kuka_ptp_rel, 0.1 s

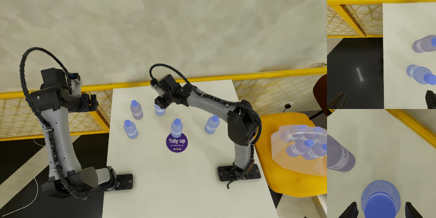R joints 43 113 92 -32 0 0, 378 47 150, 44 42 -79, 69 -72 0, 57. L joints 14 77 98 -84 6 11, 272 360 315, 46 1 -89, 2 -100 0, 93. Camera -119 46 919, 49 -1 -87, -7 -100 -3

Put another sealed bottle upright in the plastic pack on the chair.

R: PTP_REL {A1 0.00, A2 0.02, A3 0.00, A4 0.06, A5 0.00, A6 0.00}
R: GRIP(56.0)
